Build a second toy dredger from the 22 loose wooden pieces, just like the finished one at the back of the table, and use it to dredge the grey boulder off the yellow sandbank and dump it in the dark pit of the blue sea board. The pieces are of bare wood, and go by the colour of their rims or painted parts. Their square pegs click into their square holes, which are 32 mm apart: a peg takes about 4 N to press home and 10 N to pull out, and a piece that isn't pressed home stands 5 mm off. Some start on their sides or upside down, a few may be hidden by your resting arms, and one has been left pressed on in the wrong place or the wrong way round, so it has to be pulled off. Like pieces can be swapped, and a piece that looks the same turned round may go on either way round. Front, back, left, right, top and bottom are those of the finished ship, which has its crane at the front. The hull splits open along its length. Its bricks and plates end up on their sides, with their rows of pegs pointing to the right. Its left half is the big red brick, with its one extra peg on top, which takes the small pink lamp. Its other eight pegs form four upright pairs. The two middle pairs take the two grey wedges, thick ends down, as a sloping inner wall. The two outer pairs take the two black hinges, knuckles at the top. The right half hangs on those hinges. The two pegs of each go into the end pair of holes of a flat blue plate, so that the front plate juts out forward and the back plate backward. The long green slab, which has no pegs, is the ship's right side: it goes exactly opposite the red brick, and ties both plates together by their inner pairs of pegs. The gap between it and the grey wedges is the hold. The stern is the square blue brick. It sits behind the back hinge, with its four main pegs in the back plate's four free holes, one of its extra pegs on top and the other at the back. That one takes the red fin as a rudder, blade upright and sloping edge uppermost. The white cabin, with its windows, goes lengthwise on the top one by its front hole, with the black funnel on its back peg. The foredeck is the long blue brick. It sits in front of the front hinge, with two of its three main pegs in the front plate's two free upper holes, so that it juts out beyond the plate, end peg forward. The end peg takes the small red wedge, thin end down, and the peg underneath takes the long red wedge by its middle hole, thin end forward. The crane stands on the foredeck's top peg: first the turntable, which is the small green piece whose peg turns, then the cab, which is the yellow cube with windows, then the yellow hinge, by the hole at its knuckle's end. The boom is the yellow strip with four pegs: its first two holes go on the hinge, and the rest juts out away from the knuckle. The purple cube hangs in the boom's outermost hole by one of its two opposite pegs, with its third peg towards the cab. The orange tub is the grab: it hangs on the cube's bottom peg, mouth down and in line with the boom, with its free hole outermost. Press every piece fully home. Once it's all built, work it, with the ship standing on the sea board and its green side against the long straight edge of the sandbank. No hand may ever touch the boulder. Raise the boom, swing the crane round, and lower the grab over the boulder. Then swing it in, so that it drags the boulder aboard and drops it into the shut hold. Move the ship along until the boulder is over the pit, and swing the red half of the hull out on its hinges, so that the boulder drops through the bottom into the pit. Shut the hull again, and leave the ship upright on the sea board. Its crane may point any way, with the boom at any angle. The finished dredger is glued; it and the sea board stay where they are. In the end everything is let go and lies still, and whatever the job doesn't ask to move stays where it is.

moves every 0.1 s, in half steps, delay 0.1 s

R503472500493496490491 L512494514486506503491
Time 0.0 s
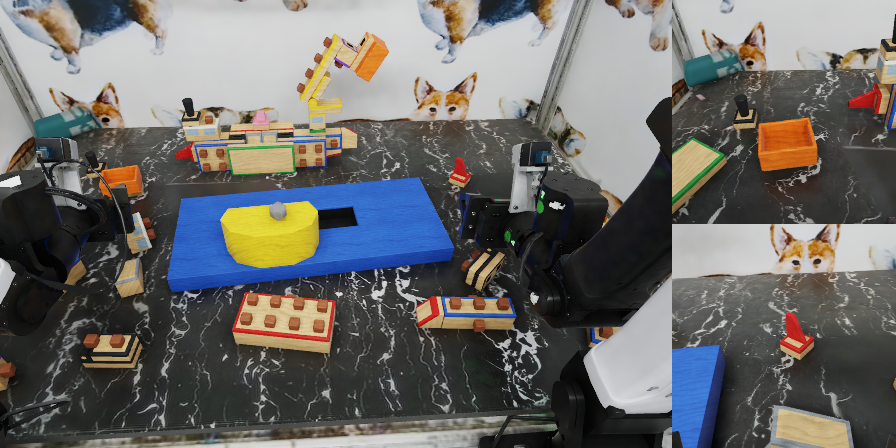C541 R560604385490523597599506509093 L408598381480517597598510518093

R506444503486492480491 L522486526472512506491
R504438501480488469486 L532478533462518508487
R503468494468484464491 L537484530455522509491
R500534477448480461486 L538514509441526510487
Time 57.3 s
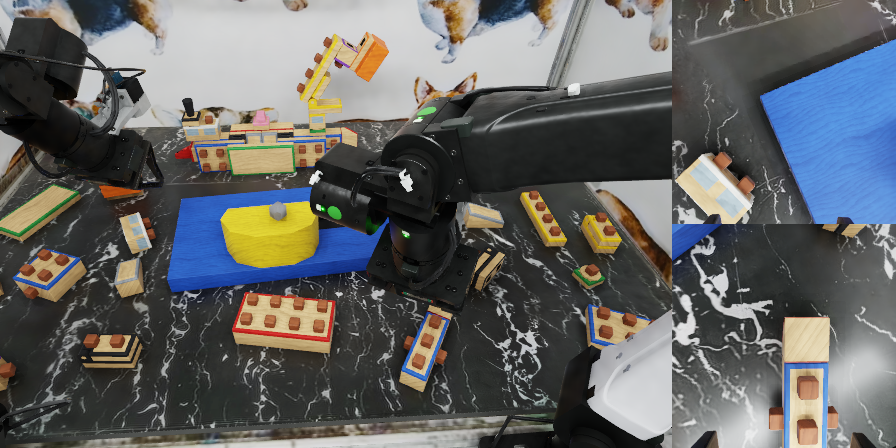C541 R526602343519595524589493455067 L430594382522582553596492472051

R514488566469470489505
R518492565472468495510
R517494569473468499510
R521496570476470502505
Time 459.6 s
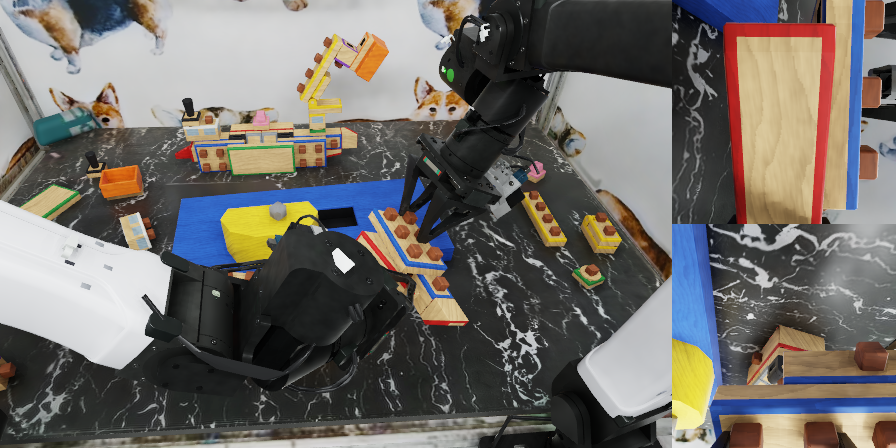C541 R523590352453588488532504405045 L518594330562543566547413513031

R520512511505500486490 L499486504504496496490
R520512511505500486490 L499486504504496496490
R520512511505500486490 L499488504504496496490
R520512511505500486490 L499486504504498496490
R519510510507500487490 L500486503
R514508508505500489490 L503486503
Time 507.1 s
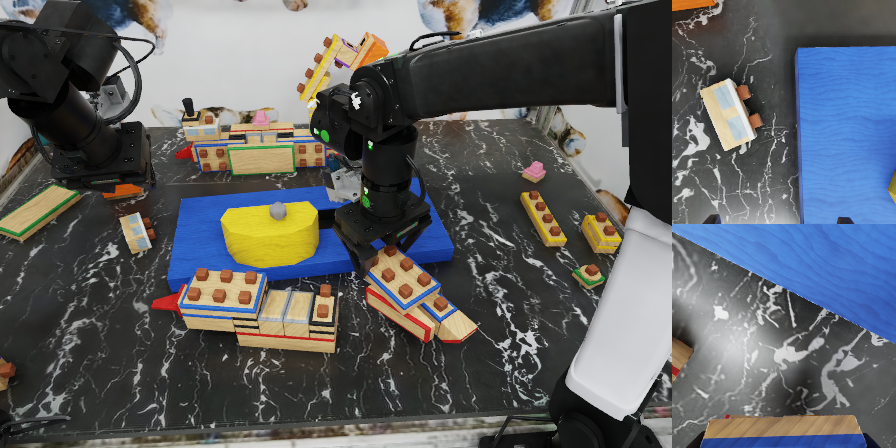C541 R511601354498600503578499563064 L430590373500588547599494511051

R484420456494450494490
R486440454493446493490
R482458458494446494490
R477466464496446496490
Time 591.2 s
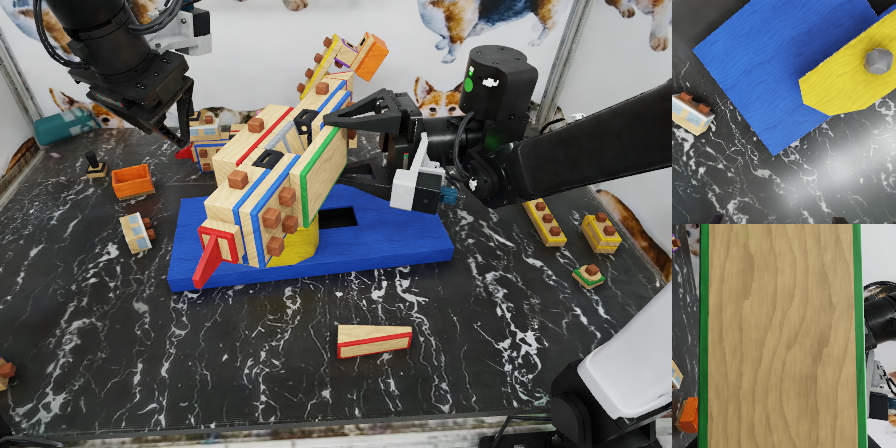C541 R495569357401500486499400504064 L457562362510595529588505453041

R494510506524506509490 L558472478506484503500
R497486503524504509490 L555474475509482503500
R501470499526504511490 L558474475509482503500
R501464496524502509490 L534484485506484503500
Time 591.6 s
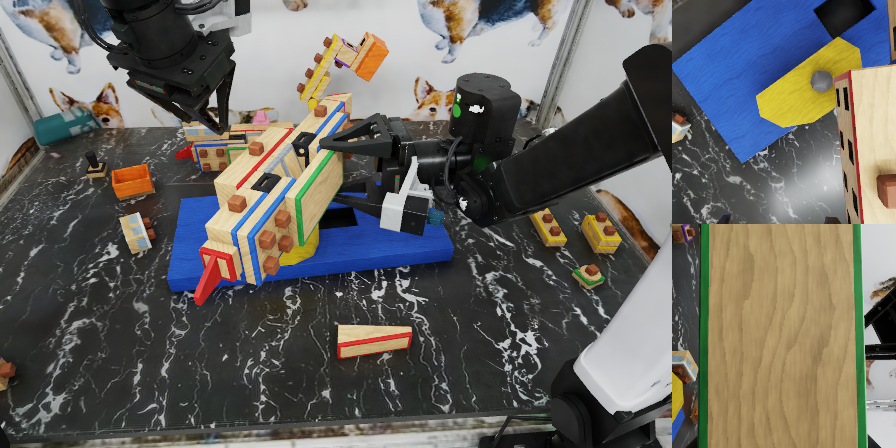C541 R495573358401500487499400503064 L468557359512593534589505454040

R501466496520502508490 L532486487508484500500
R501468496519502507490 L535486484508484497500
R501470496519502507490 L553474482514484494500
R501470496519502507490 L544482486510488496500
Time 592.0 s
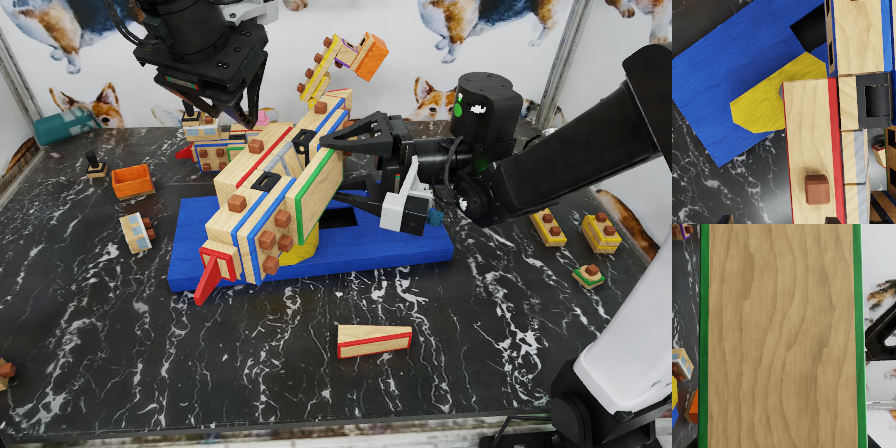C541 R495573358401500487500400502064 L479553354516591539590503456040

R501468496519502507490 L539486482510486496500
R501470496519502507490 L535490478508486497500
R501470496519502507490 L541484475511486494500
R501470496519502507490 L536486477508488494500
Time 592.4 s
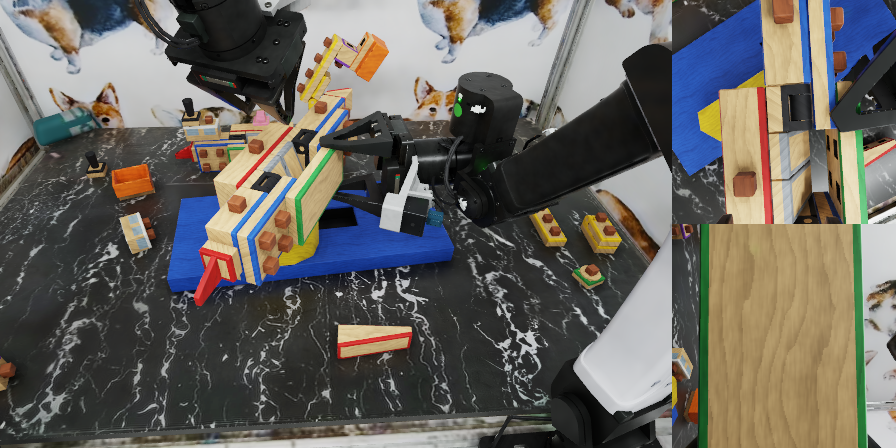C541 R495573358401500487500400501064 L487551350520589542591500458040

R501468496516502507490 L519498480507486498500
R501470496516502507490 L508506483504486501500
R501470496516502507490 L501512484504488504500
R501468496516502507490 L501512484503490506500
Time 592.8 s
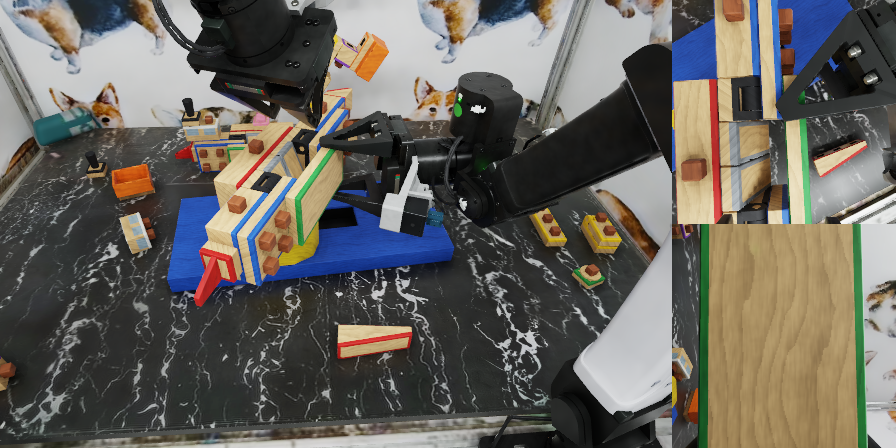C541 R495573358401500487500400501064 L492551345521588543591498459040

R501470496516502507490 L497508489504490504500
R501468496516502507490 L496502490506490503500
R501470496516502507490 L494504492506490503500
R501470496516502507490 L494502492506492503500
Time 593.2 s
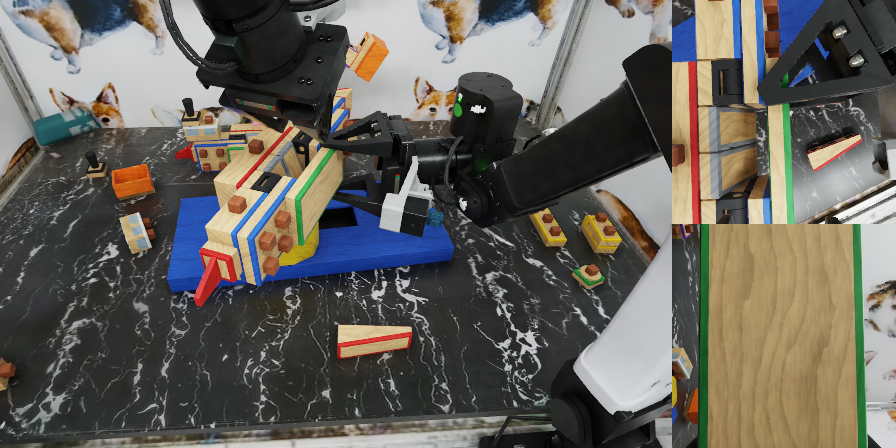C541 R495573358401500487500400501064 L493552342520588543592499460040

R501468496516502507490 L494500492506492503500
R501468496516502507490 L491496497507492501500
R501470496516502507490 L487496502507492501500
R501470496516502507490 L486496506506492503500
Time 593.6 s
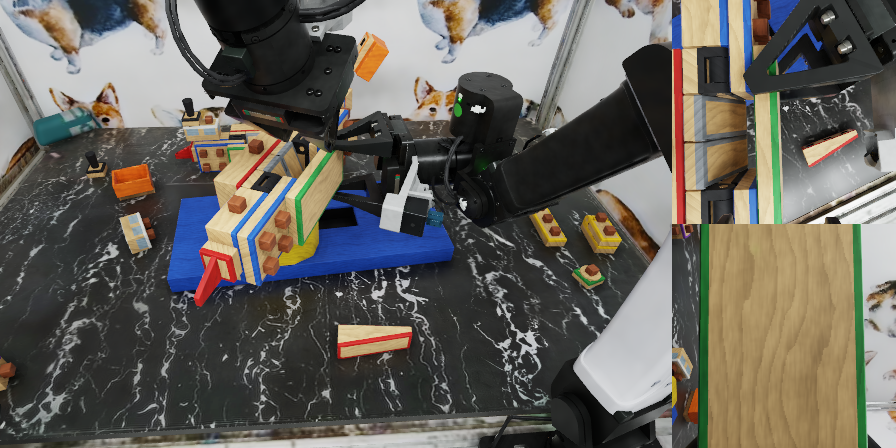C541 R495573358401500487500400501064 L494553340519588543592499461040

R501468496516502507490 L486494506507494501500
R501468496516502507490 L486490506507494501500
R501470496516502507490 L486490506507494501500
R501470496516502507490 L486490506507494501500
R501470496516502507490 L486490506507494501500
R501470496516502507490 L486490506507494501500
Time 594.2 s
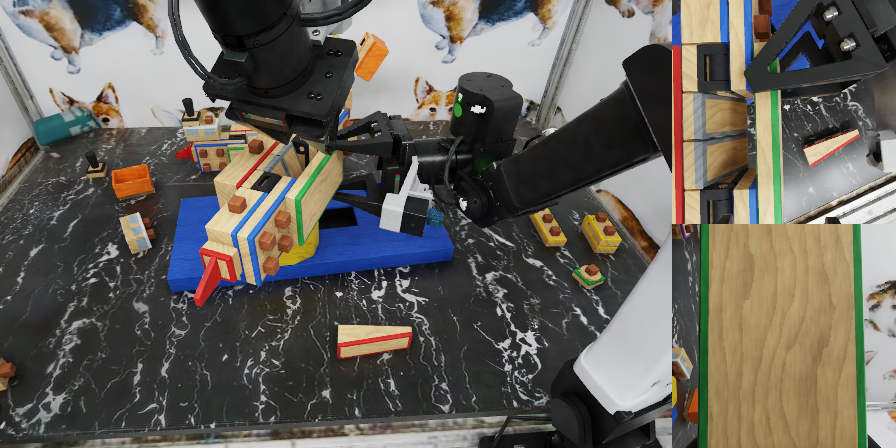C541 R495573358401500487500400501064 L494553341518588543592500462040

R501470496516502507490 L487492504507496501500
R501470496516502507490 L490492502
R501474496513502504490 L492494500
R501478496510502504490 L494498500
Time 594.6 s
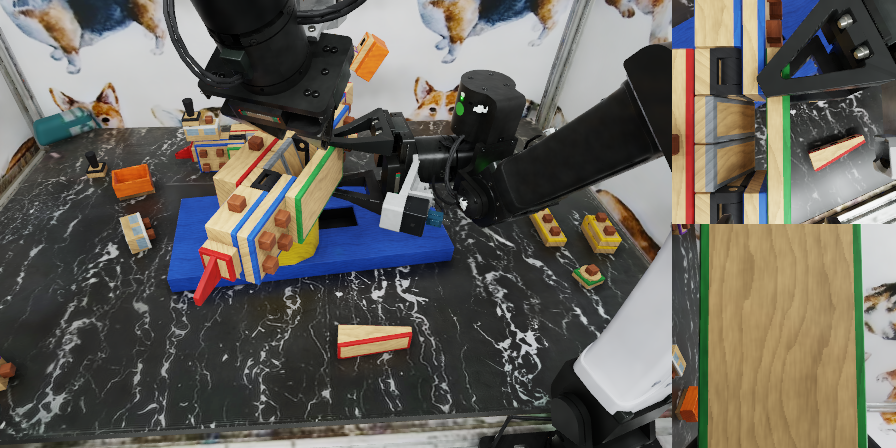C541 R495571358401499487502400497064 L493552341518587546593501463040

R500484497506502503490
R500490500
R500490500
R500490500
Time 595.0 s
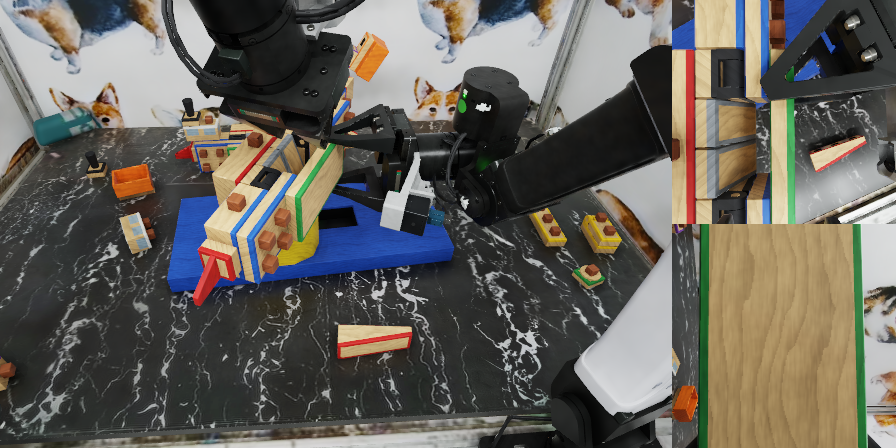C541 R495570358401499487502400496064 L493552341517587546593501463040

R500490500
R500490500
R500490500
R501492501
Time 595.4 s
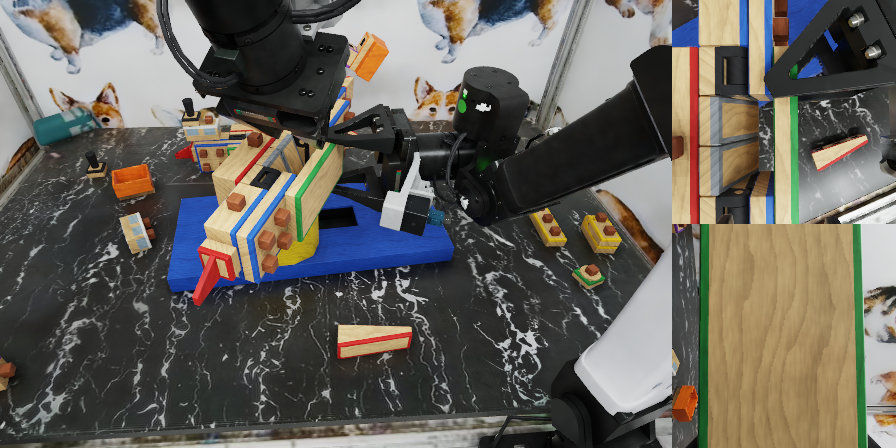C541 R495570358401498488502400495064 L492552341517587546593501463040

R501492499
R500496500
hold
hold
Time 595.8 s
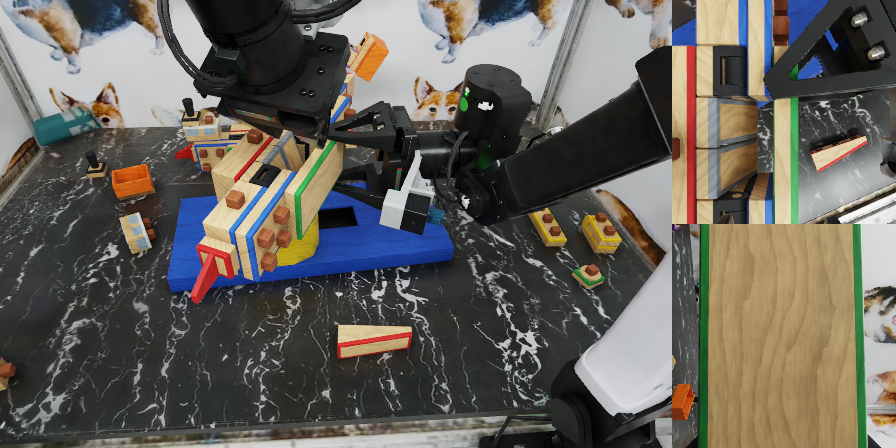C541 R495569357401498488503400494064 L492552341517587546593501463040

hold
L506516511
L512532522503498503500
L516544532
L522542538508498500500
L518524534508500497500
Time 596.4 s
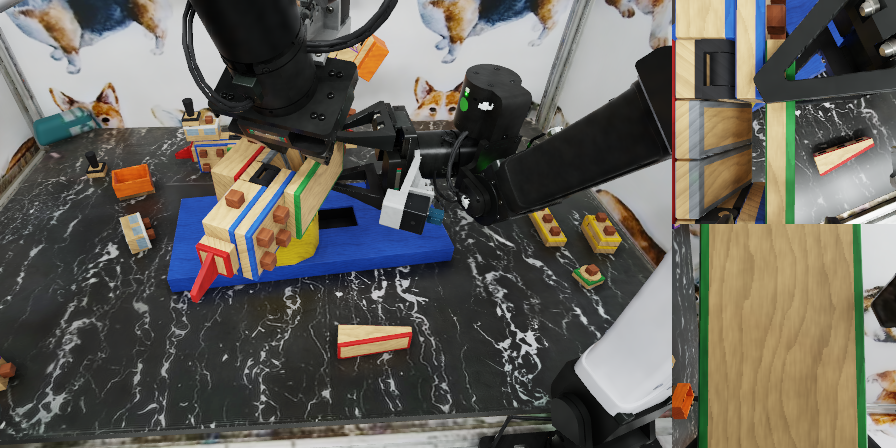C541 R495569358401498488503400494064 L494559343514588546593504464040

L513514532507500496500
L510508530506502494500
L506514528504500496500
L505512521
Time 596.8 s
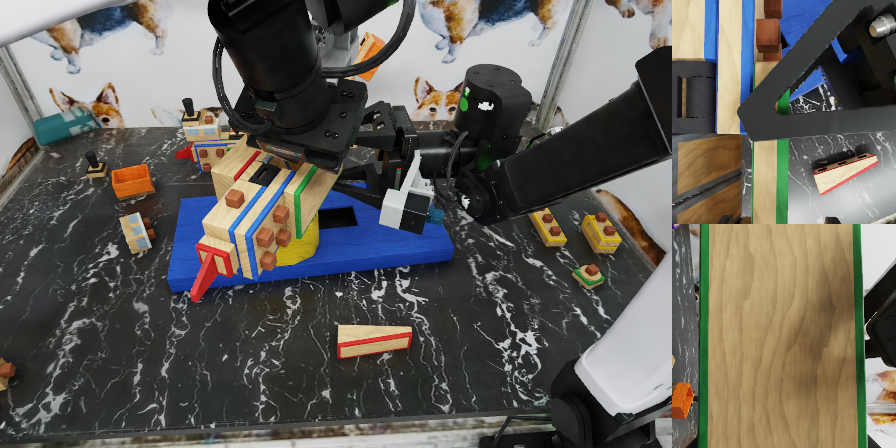C541 R495569358401498488503400494064 L496564347515587548594504465040

L506510517
L506508517
L503512517
L502510516
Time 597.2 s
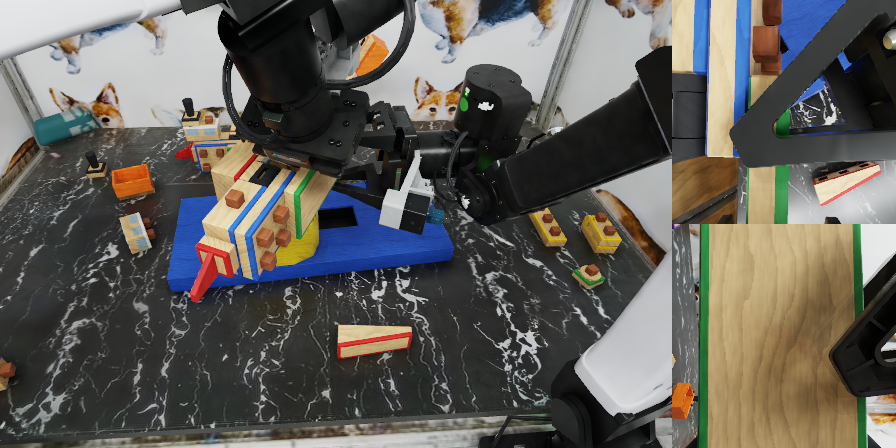C541 R495569358401498488503400494064 L497566349515586549594503465040

L502510516
L503510514
L502506513
L502500510
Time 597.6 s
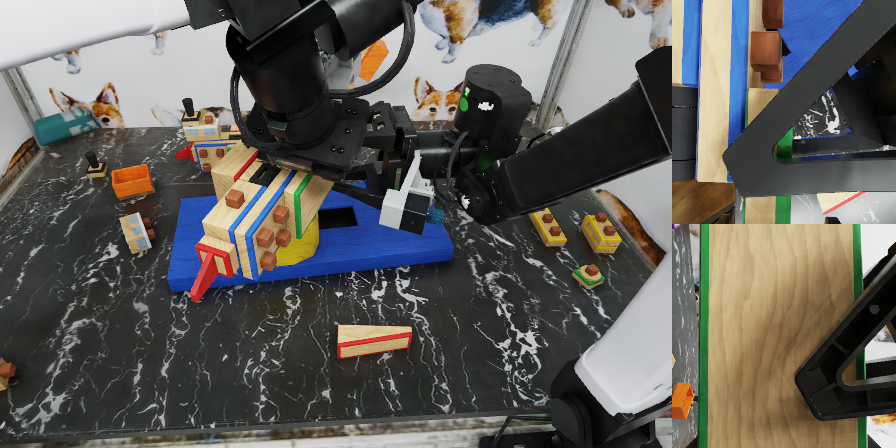C541 R495569358401498488503400494064 L497568350515586549594504465040

L500496506
L499496504
L499498504
L499498504
L499498504
L497498503
L497498503
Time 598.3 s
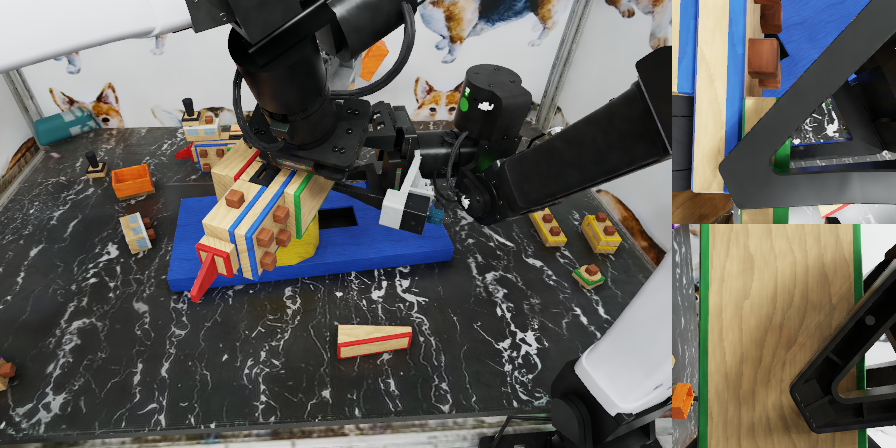C541 R495569358401498488503400494064 L497568350515586549594503465040

hold
hold
hold
L499500501500502500460
L500500500500502500460
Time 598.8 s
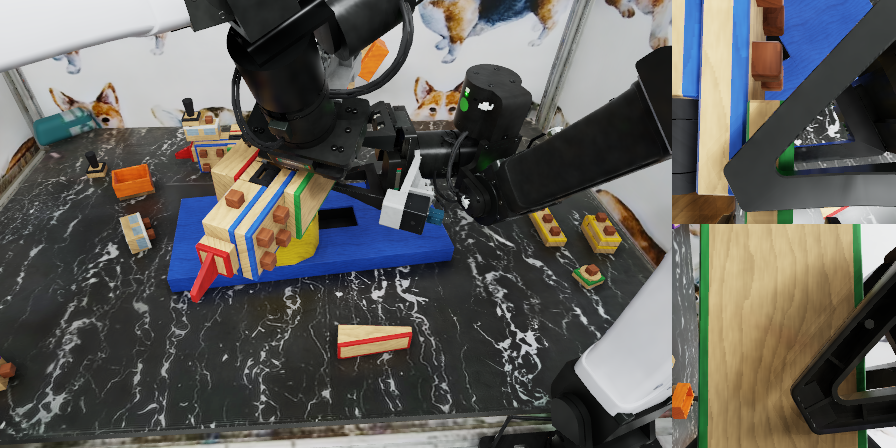C541 R495569358401498488503400494064 L496568351515586550594504465018

L503500500499502499482
L504500499499502499484
L507500498499502499484
L504500499499502499484
L506500500
L506500500
L506500500
L506500497
L507500498
L504500499
L504500499
L506500500
L506500500
L506500500
L504500499
L504500499
L504500499
L504500499
L506500500
L504500499
L504500499
L504500499
L506500500
L504500499
L504500499
L504500499
L504500499
L504500499
L504500499
R501504499499500499490 L506492503501502496490
R501510499496500499490 L507484504504502496490
R501516499493498496490 L507476507507500493490
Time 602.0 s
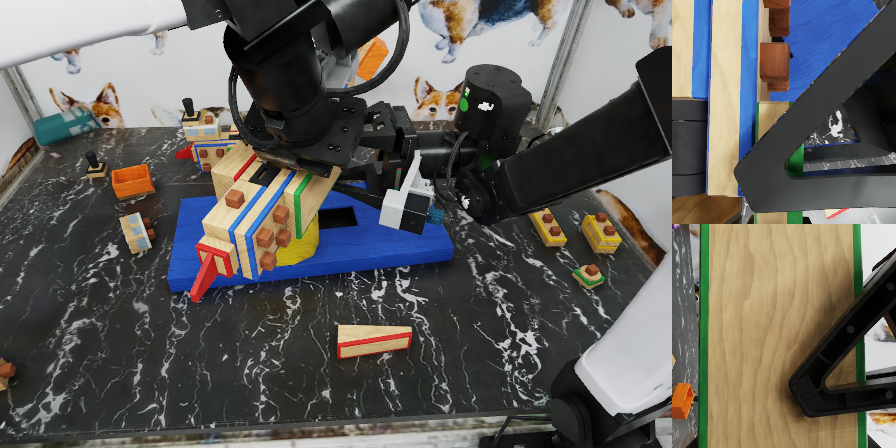C541 R495569358401498488503400495064 L496568351515586549593504464016

R500520497490498496490 L507468510511500491490
R500526497489498495490 L507464513513500490490
R500530497486498495490 L509460514514500488490
R500530497486498495526 L509460514514500488490
R500530497486498495526 L509460514514500488490
R501530496486498495523 L509460514514500488490
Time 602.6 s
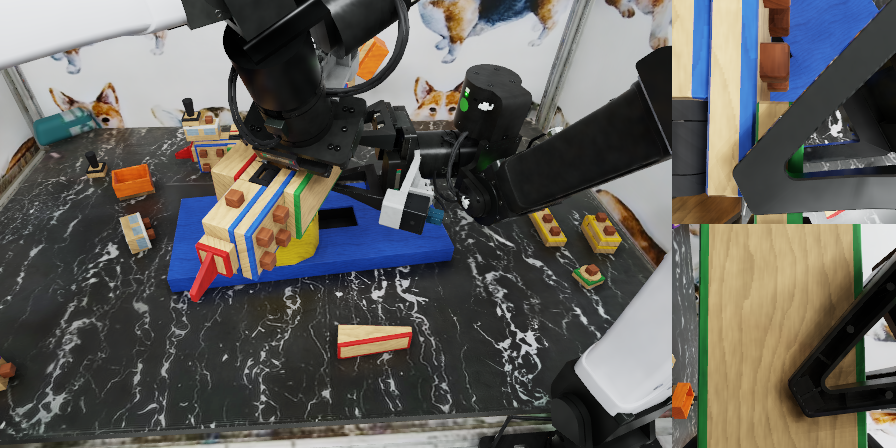C541 R495569358401498488503400494088 L497568351516586549593503464016

R500532497484498493500 L505460515515498490490
R500532497483498492500 L503462514514496491490
R500532497483498492500 L497464511513496493490
R500530497484498493500 L496466510511496494490
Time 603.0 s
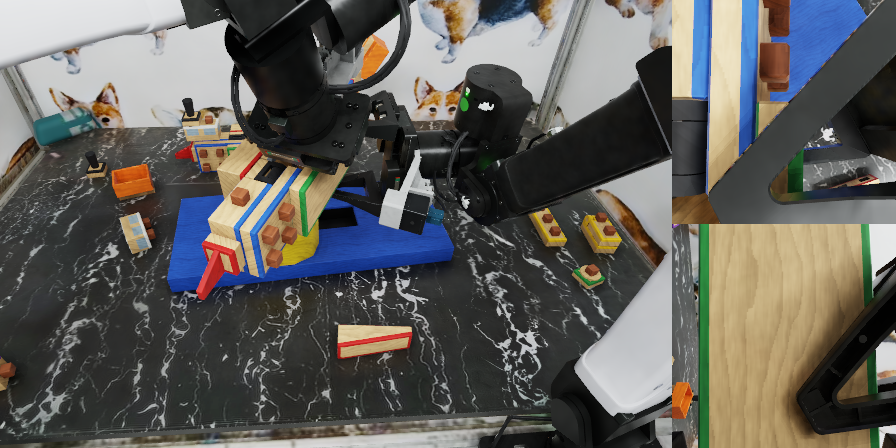C541 R495569358401498488502400495089 L498567351518585550593502463016

R501528496486498495500 L496466510511496494490
R501528496487498496500 L496466510511496494490
R501526496487498496500 L496466510511496494490
R500528497486498495500 L496466510511496494490
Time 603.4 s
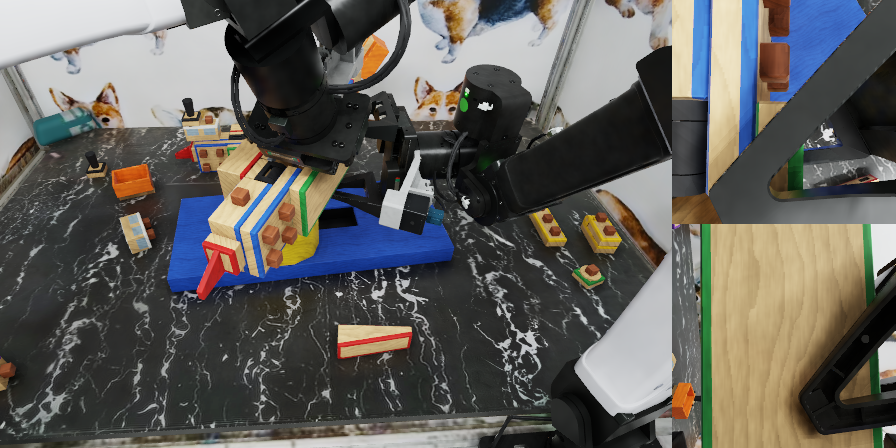C541 R495569357401498488503400494089 L498567351518585550593502463016

R500530497484498493500 L496470510510496496490
R516530498486498495500 L494476509508496497490
R533530501484498493500 L496486507507496498490
R541530501484496493500 L496486507507496498490
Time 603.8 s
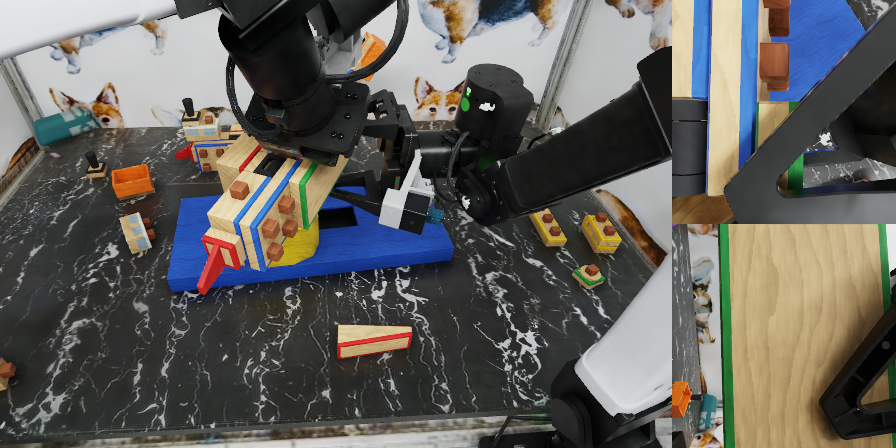C541 R496569358401498489503400493089 L498564352519583552593501463016

R544530501484496493500 L496488507507496498490
R538530495484494493500 L497488506506498500490
R525530491483494495500 L497490506
R522528491483494495500 L499490504
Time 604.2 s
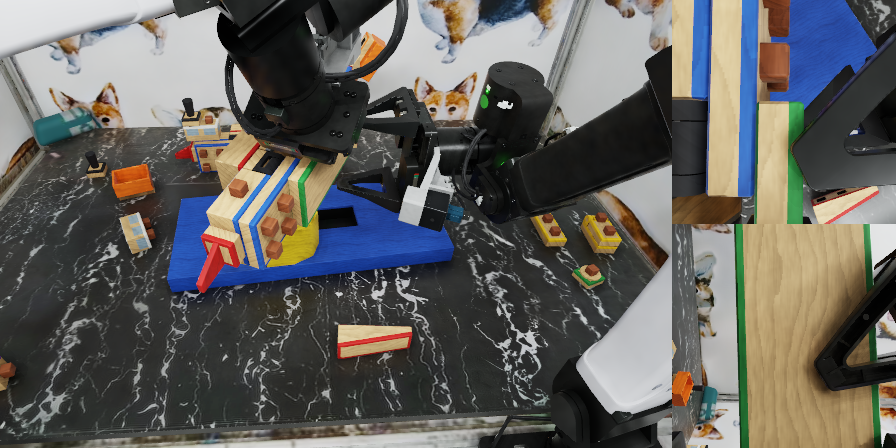C541 R501569359401498490503400492089 L498564352519583552593501464016

R521528493483494495500 L497492503
R524526495484494496500 L497494503
R524526495484494496500 L497496503
R524526495484494496500
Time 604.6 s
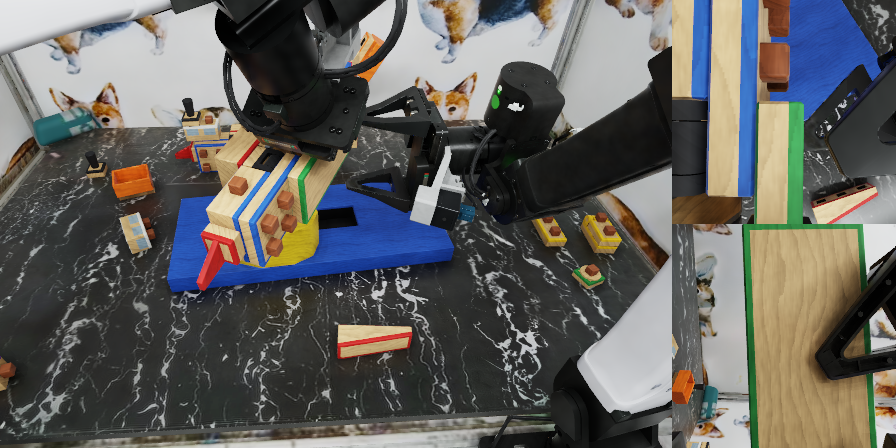C541 R504568359401498489503400491089 L497563352520582553593501464016

R520530497483494495500
R514534497481496493500
R508536497480496495500
R506536497480496495500
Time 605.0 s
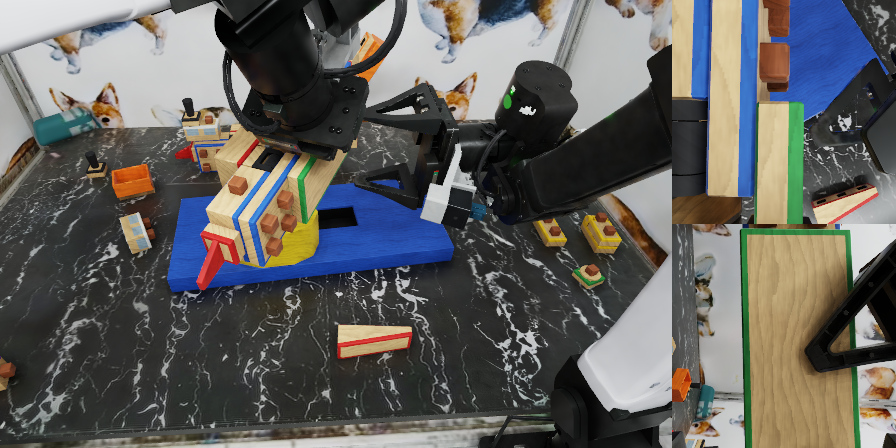C541 R506568359401498489503400491089 L497563353519582553593502464016

R506532497482496496500
R506534500482496496500
R506536500480496495500
R506536500480498495500
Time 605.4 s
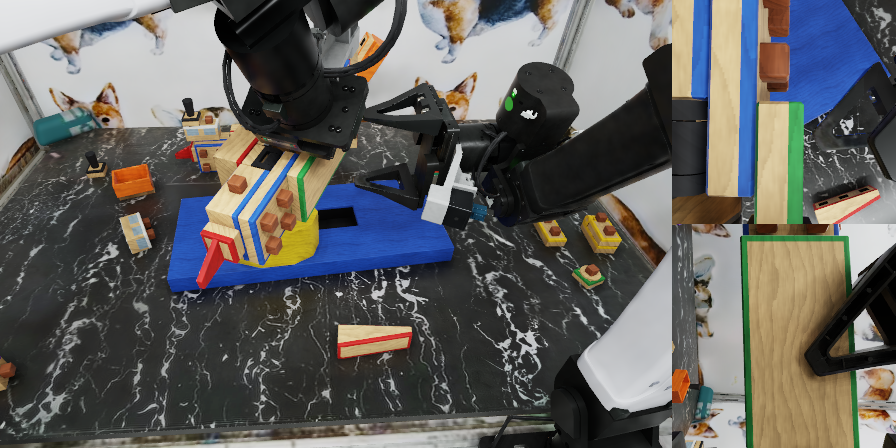C541 R506567358401498488504401490089 L497563353519582554593502464016

R506534500480498495500
R506534500480498495500
R506532500480498495500
R506532500480498495500
R504532501480498495500
R504532501480498495500
R506532500480498495500
R506532500480498495500
R506532500480498495500
R506532500480498495500
R504532501480498495500
R504530501483498495500
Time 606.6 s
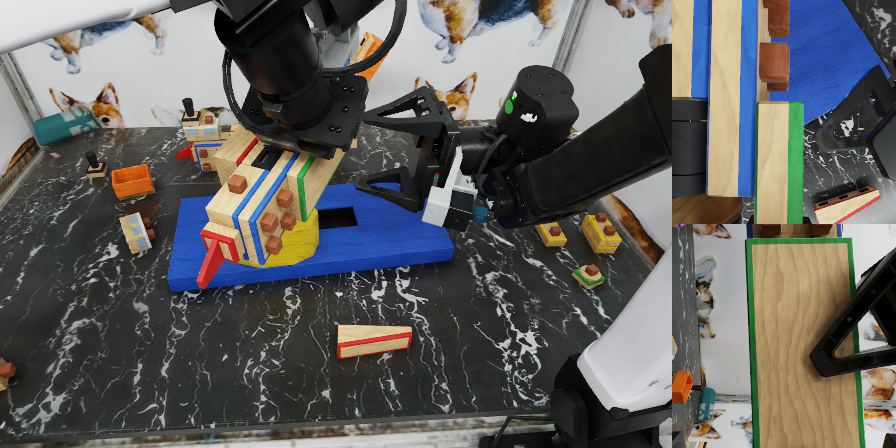C541 R506569358401498488503400493089 L497563353519582554593502464016

R503524503487498496500
R501520501490498496500
R501516501491498497500
R501514501494498497500
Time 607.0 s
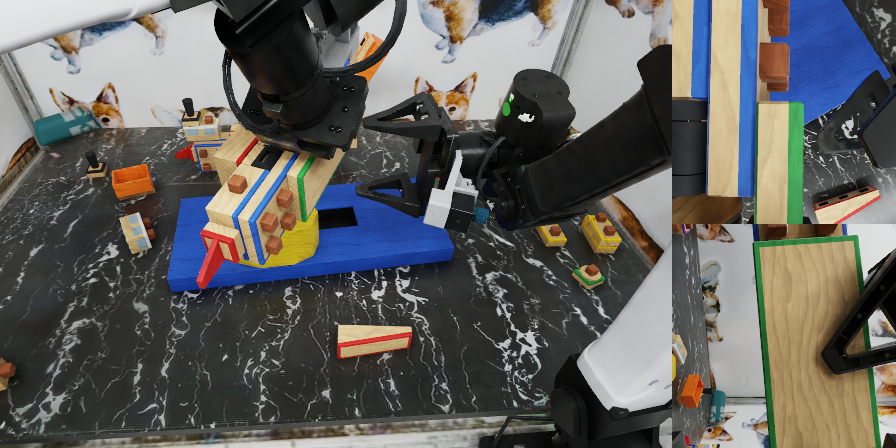C541 R506570358401499488502400497089 L497563353519582554593502464016

R501510501
R501510501
R501508501
R501508501
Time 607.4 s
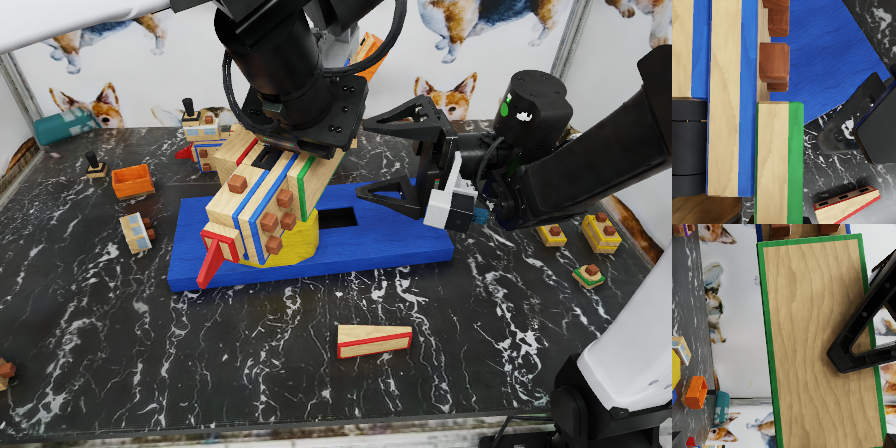C541 R506571358401499488501400498089 L497563353519582554593502464016

R501506501
R501506501
R501504501
R501504501
